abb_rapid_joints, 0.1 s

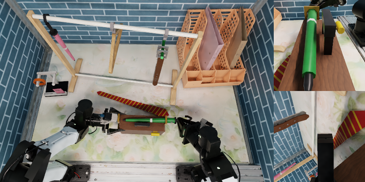R joints 18 31 23 -25 -9 100, 226 -208 166, 76 39 -52, -57 1 -82, 13. L joints -22 87 27 33 68 26, 220 47 142, -4 -98 -18, -100 5 -2, 68. Camera 53 -17 922, 38 0 -92, 1 -100 0
T_ROB_R: MoveAbsJ [17.8,30.6,22.8,-24.7,-9.2,100.4], vmax, fine, tool0;
T_ROB_R: g_MoveTo 12.5;
T_ROB_L: MoveAbsJ [-21.9,87.5,26.8,32.9,68.0,26.2], vmax, fine, tool0;
T_ROB_L: g_MoveTo 68.3;

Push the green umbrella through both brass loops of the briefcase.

T_ROB_R: MoveAbsJ [25.2,33.0,22.8,-20.5,0.5,105.8], vmax, fine, tool0;
T_ROB_R: g_MoveTo 0.0;
T_ROB_L: MoveAbsJ [-22.2,87.1,27.1,31.8,65.8,24.8], vmax, fine, tool0;
T_ROB_L: g_MoveTo 28.0;
